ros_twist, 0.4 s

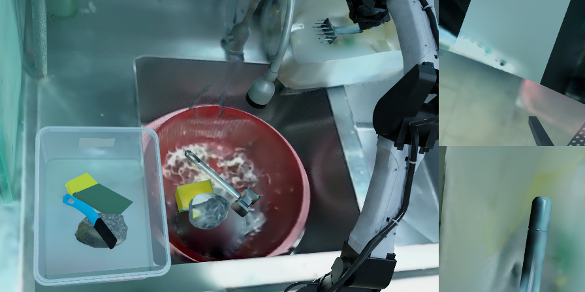R 489 -644 480, 30 -49 -82, -94 0 -35, 11. L 270 478 621, 44 -2 -90, 1 -100 3, 92. Camera 75 193 1175, 28 -45 -85, -46 -84 29

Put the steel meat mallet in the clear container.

right_twist: {linear: {x: 0.006, y: -0.012, z: -0.093}, angular: {x: 0.04, y: 0.09, z: -0.16}}
right_gripper: {position: 0.028}
left_twist: {linear: {x: 0.000, y: 0.000, z: 0.000}, angular: {x: 0.00, y: 0.00, z: 0.00}}
left_gripper: {position: 0.092}
